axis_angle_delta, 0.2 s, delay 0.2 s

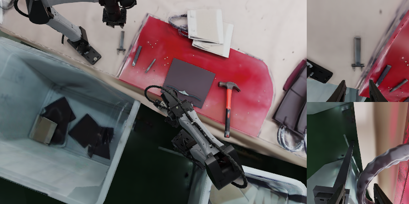R 53 -211 18, -1 -1 -100, 98 17 -1, 44. L 178 278 111, 0 1 -100, 65 -76 -1, 38. Camera -80 -195 990, 12 11 -99, 68 -73 0

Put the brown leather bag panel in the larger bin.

right position: 0.0 0.1 0.0; rotation: 0.83 -0.26 -0.49 0.4; gripper: 4.4
left position: -0.1 0.1 0.2; rotation: 0.33 0.94 0.05 0.4; gripper: 3.8
